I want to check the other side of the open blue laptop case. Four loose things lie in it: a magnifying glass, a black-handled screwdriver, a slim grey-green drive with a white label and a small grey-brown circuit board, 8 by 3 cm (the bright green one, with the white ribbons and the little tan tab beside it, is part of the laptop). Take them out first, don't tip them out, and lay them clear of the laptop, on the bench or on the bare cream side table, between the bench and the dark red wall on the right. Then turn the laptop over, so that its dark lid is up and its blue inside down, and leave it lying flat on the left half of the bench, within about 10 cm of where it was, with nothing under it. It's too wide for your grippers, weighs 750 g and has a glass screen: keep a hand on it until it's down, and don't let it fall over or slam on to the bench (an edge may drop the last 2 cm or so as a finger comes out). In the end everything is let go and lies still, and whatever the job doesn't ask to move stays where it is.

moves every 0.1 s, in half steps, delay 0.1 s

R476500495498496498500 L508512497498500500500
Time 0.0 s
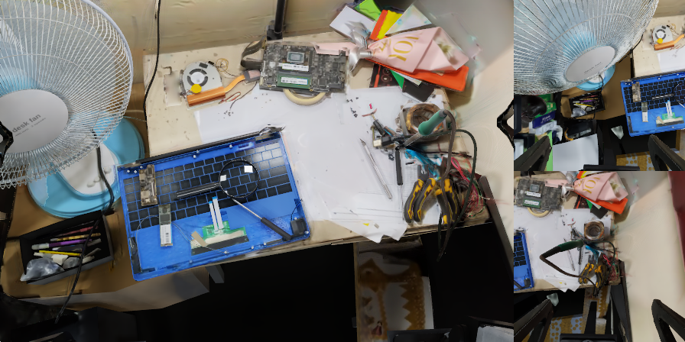C569 R590624313495589545600502506093 L413622304496588546600500509094

R451500492494490497500 L519524496494500499500
R425500486493486495492 L529538492492498499493
R420500480491486495492 L534538490494496499493
R422498476489490493495 L532538488494494499500
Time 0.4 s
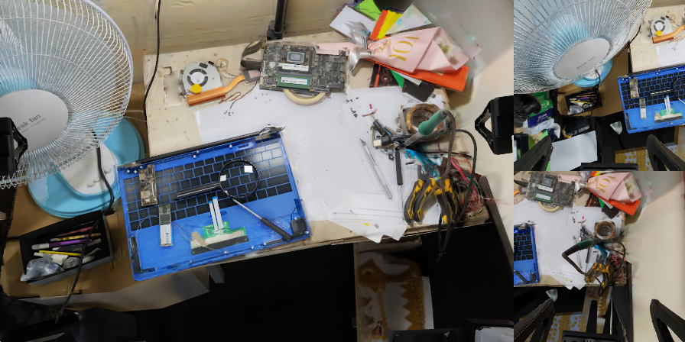C569 R580624312492590543599501516088 L417628304498591542600499507089

R450496482491496495500 L519522492498494500500
R450496482491498493493 L519526494498492500494
R444498479489496493494 L523532493496492499494
R426498477489492491500 L534542488494494499500
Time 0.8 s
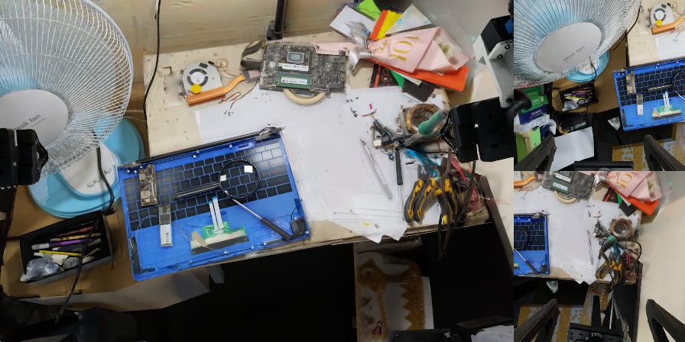C569 R569624310491592539597499524081 L422634303498592538600499507083

R444498479491496493500 L525530491496492499500
R450508480489496493493 L523532493496492499494
R448514479489494491493 L525534493496490499494
R434520480489490491500 L532544490492492499500
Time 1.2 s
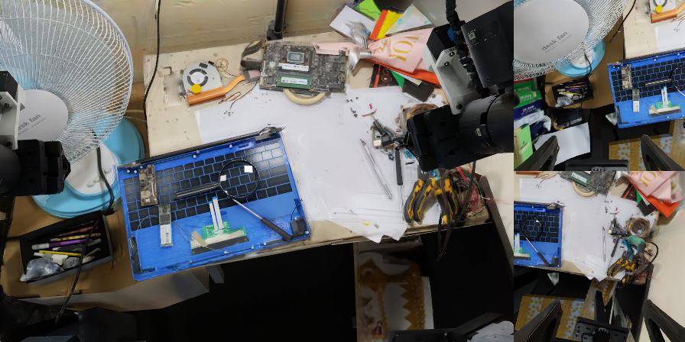C569 R557625308491594534595497532075 L427640301499594534600498508078

R448516483491492491500 L523532491494492499500
R457526487491494491493 L523532493496492499494
R457534487493492491493 L525536491494492499494
R446548483491486491500 L534546488492492499500
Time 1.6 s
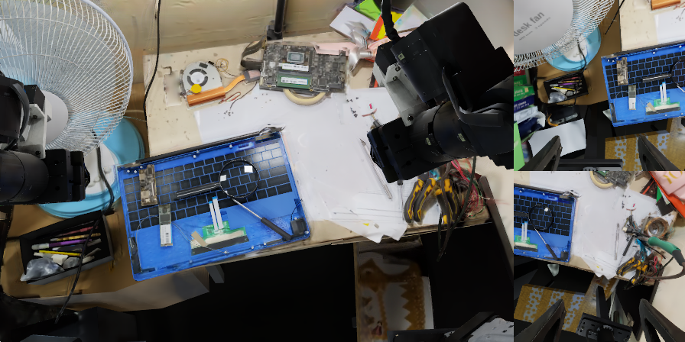C569 R546629305492596528591496540069 L432647300500596529600498508072

R457544489491490491500 L523534491494492499500
R462554495493490491494 L523536493494490499494
R464560495493490493494 L525540493492492501494
R459572491493486491500 L532550490490492501500
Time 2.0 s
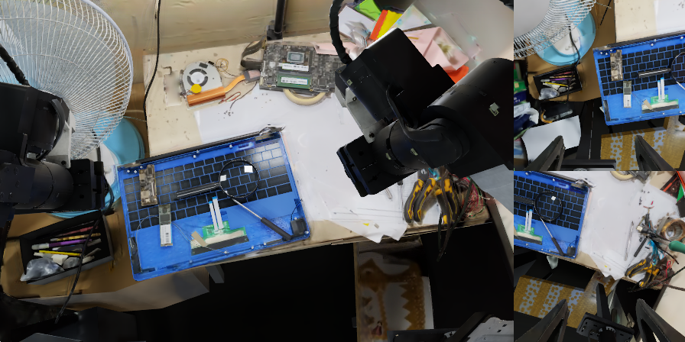C569 R539637303493597523588495548063 L438654298501597525600497509067

R464556495495488493500 L523542493492492501500
R462558497495488495494 L521542495492492501495
R460562497495486495494 L523544495492492501495
R455574492493482493500 L529552492488492500500
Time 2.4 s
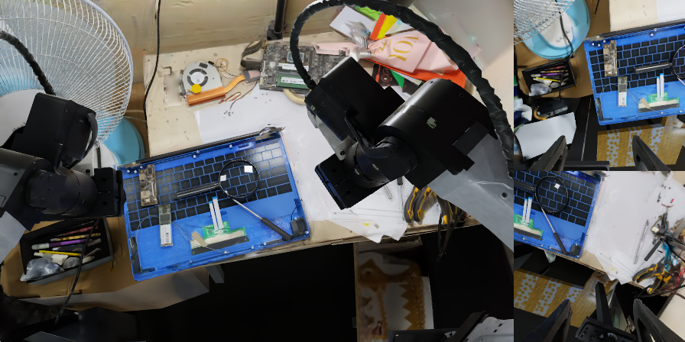C569 R533647301495598519584494554058 L443661297501598521599496510062

R461560493493484495500 L523544493490492501500
R461560493493484495493 L521544495490492501494
R459562493493482495493 L523548495490494499494
R453576486489478495500 L527558491488494498500
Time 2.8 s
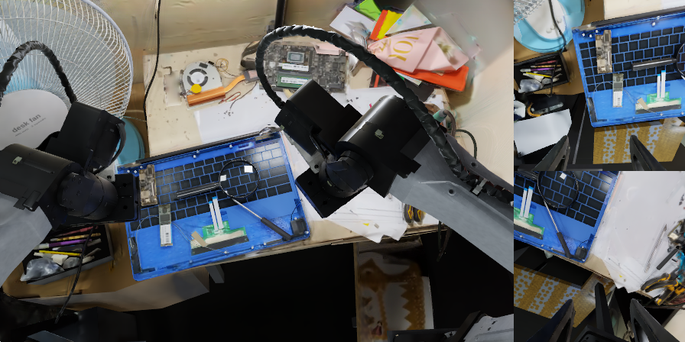C569 R527657301497599515580493560052 L447668297501599516599497511057

R461564487491482495500 L523546491490494499500
R461564487491482495494 L523546493490494499494
R457564487491482495494 L525548495490494497494
R454576484489478493500 L527560493486496496500
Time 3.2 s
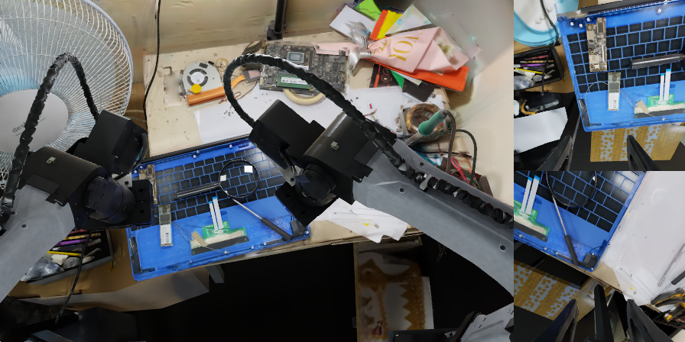C569 R521667300499599512575493566046 L451676296501599512599497512051

R466566484489482493500 L521550491488496498500
R468562484489482495494 L519544492490496497495
R468554486491482495494 L517540494490496497495
R468556486491482495500 L515542492490496499500
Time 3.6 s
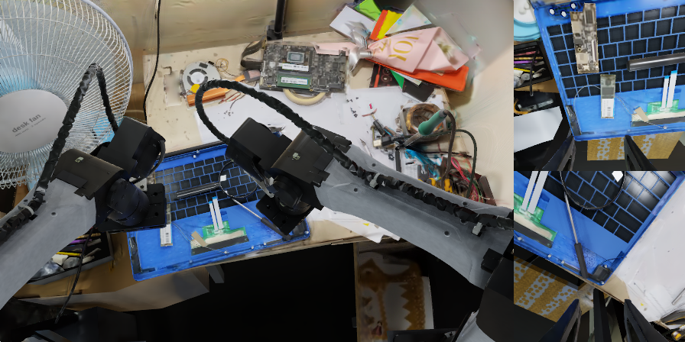C569 R515678299501600508569494572041 L455683296503600508599496513047

R472552484489484495500 L513538492488496498500
R475540487490486497500 L511532489490496499500
R483524490492490497500 L507520491492496499500
R483518490494490499500 L505518489492498499500
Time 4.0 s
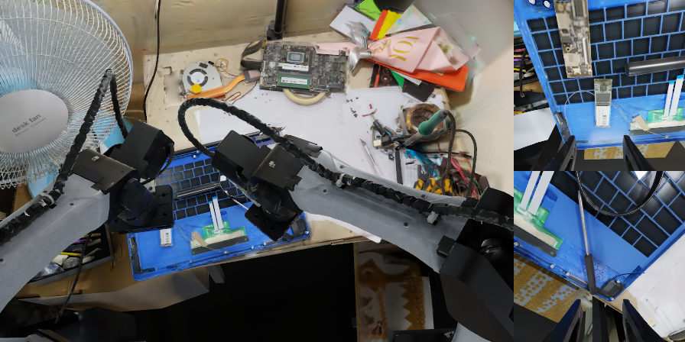C569 R511686298503600504564494577039 L457689297504600505599496514046

R483514490494492499500 L504516486492498501500
R483516490494492499500 L502518486492498501500
R485516490494492497500 L502518484492498501500
R485516490494492497500 L500516484492498501500
